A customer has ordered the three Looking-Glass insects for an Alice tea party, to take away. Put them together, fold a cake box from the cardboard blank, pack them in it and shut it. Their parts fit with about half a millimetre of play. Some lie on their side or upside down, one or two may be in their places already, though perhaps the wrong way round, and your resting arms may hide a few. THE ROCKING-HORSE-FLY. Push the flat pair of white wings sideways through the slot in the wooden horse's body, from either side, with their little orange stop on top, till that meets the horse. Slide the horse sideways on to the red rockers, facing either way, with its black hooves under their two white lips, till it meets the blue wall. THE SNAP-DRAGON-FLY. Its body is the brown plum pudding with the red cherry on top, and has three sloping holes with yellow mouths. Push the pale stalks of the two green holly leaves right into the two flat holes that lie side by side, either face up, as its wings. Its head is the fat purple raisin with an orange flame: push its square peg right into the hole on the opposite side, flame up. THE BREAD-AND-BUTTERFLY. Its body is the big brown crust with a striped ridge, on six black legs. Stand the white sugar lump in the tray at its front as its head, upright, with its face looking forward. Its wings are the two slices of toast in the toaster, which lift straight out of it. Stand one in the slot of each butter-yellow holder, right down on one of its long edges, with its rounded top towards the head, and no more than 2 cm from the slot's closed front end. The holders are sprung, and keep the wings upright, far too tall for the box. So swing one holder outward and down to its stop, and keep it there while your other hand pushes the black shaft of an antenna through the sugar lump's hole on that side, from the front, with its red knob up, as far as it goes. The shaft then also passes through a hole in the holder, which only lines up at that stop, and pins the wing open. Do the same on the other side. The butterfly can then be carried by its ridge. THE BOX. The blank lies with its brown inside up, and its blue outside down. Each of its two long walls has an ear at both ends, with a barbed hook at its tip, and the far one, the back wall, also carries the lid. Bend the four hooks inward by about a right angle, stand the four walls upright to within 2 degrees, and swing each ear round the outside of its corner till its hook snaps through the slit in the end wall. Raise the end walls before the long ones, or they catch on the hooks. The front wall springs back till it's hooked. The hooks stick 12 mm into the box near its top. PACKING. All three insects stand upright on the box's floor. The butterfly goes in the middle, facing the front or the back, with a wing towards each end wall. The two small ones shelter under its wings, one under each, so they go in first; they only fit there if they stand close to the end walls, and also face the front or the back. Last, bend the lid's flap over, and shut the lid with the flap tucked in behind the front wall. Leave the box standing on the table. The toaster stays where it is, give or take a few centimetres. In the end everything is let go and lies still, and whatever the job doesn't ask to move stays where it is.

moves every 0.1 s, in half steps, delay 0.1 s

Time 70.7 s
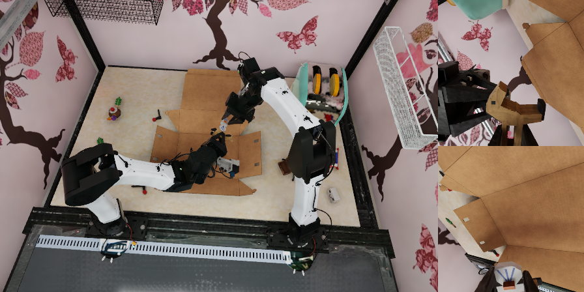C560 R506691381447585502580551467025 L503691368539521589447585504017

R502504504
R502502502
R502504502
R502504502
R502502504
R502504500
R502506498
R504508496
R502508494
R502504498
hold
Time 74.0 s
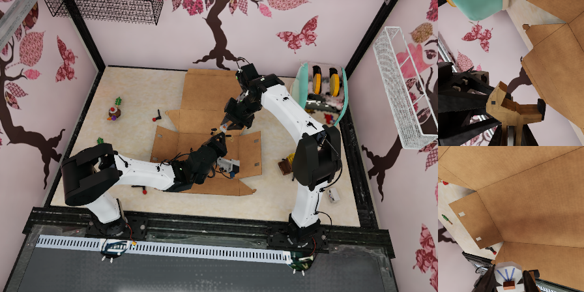C560 R505692376448585503580550468025 L503691367540521589447585504017

R497500484
R497498482
R497498484
R497500486
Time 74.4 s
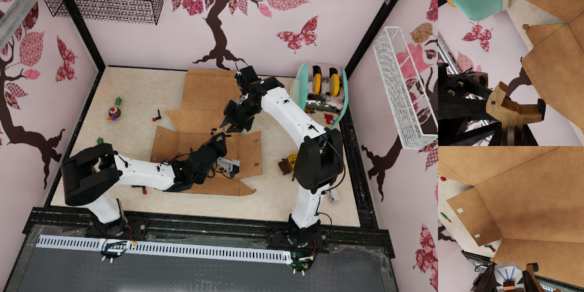C560 R504692373448585503580550468025 L503691367540521589447585504017

R497500488
R500500494
hold
hold
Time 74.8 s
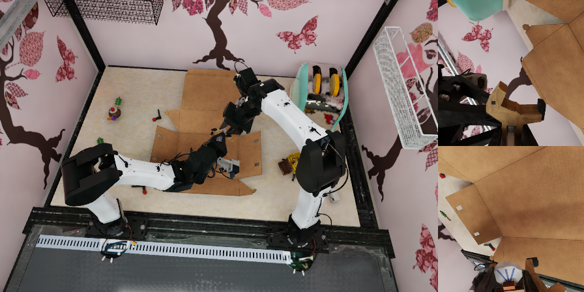C560 R504691371448585503580550468025 L503691367540521589447585504017

hold
R500500496
R499500492
R500500494
R500500494
R498500494
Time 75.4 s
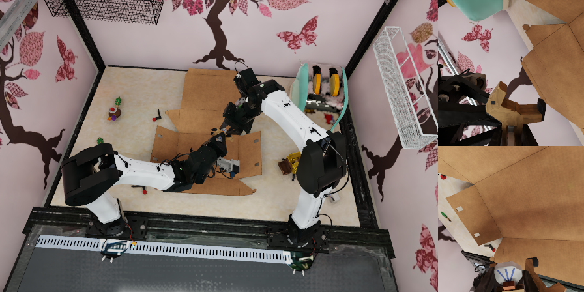C560 R504691371448585504580551468025 L503691367540521589447585504017

R500500494
R500500494498498500514
R500500494498498500510
R499500492498498500505
